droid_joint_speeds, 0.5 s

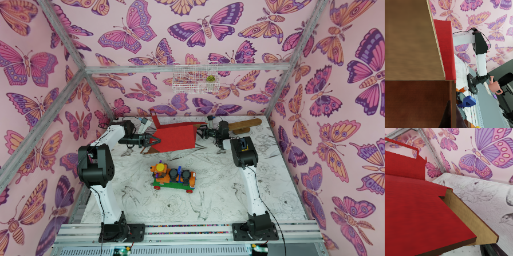R joints 10 151 96 47 -56 21, 574 -57 66, 40 91 -8, 80 -39 -46, 57. L joints 1 117 91 -73 81 56, 378 149 216, 1 -99 -15, -73 -11 67, 3. Camera -107 -27 906, 63 0 -77, -1 -100 -1

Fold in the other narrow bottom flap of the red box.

[-0.03, 0.08, 0.02, 0.36, -0.22, -0.17, 0.37, 0.00, 0.00, 0.00, 0.00, 0.00, 0.00, 1.00]
